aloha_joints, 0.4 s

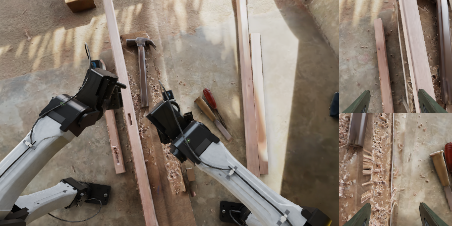R joints 53 102 90 -57 13 27, 276 -5 166, 38 14 -91, 39 -92 2, 69. L joints -23 84 71 -50 -23 -30, 347 235 187, 54 20 -82, 24 -97 -8, 69. Camera 148 -13 771, 26 5 -96, 12 -99 -1
[-0.396, 1.467, 1.247, -0.879, -0.401, -0.524, 0.75, 0.923, 1.779, 1.567, -1.002, 0.218, 0.476, 0.75]

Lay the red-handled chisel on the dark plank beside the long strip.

[-0.285, 1.374, 1.312, -1.011, -0.240, -0.352, 0.76, 0.741, 1.777, 1.504, -0.944, 0.105, 0.245, 0.76]
